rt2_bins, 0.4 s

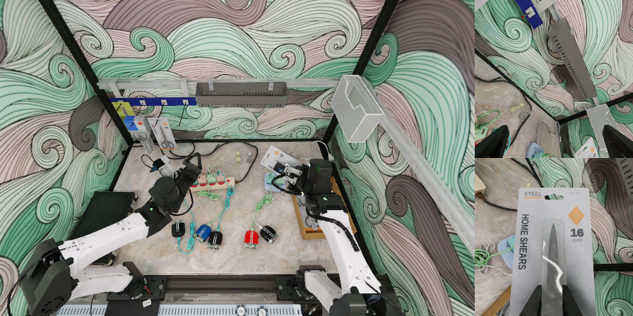R 350 -271 252, 84 20 -51, 54 -48 69, 20. L 358 102 299, 97 -23 -3, -9 -50 86, 95. Camera -108 -69 883, 64 1 -77, 0 -100 -1

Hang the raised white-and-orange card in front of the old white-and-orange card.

0 137 168 129 117 100 154 218 144 100 129 107 133 134 0
